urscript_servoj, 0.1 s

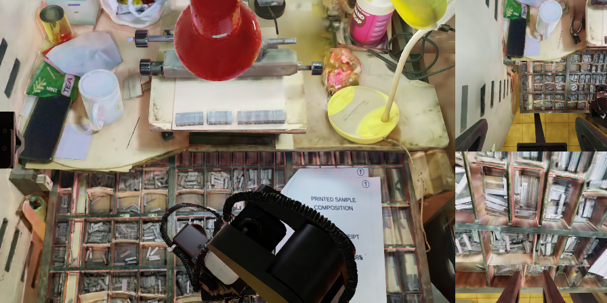R joints 49 116 37 -10 8 43, 183 -57 -105, 13 -7 -99, 10 -99 8, 23. L joints 12 77 98 -85 5 11, 273 271 310, 45 0 -89, 0 -100 0, 94. Camera -36 -48 824, 49 -1 -87, -1 -100 0
servoj([0.8562, 2.0198, 0.6538, -0.1740, 0.1431, 0.7475]) # right
rq_move(193) # right
servoj([0.2076, 1.3483, 1.7138, -1.4757, 0.0906, 0.1854]) # left
rq_move(0) # left

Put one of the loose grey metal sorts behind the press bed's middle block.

servoj([0.8737, 2.0585, 0.6743, -0.1152, 0.1389, 0.7669]) # right
rq_move(196) # right
